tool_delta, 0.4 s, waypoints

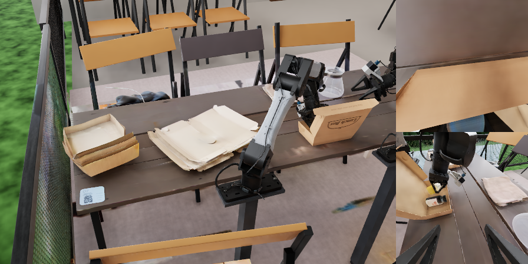R 661 707 1288, -88 47 -3, -4 0 100, 79. L 475 796 1160, 27 89 -37, 94 -15 31, 36. Camera 831, 0 57 82, 100 0 0

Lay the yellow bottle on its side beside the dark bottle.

R500500500500500500501 L499499505501498501493
